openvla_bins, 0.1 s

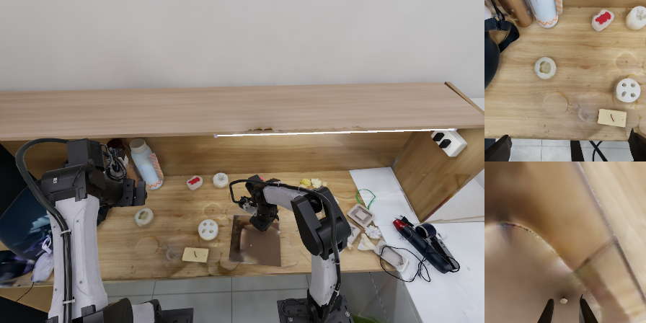R 80 259 915, 0 68 73, 61 -58 54, 18. L -323 97 651, -4 23 97, 100 -5 6, 92. Camera 864, 0 -69 -72

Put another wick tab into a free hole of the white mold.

128 128 128 128 128 128 49 128 128 128 128 128 128 255
